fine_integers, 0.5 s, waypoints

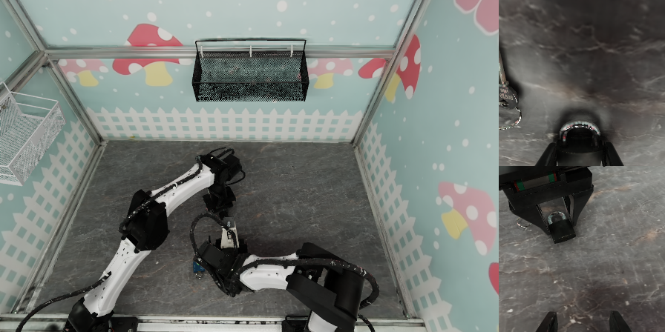R 253 -49 63, 79 5 -60, 6 -100 0, 39. L 378 -8 19, -9 -5 -100, 43 -90 1, 31. Camera -104 -107 893, 62 0 -78, 1 -100 1
25322,-4940,6341,-27906,-849,-13847,3905,37833,-841,1909,30340,6865,-1489,3117

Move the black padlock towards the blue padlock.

25326,-4932,6348,-27899,-844,-13849,3988,37628,1039,4992,30189,7627,-1034,2619
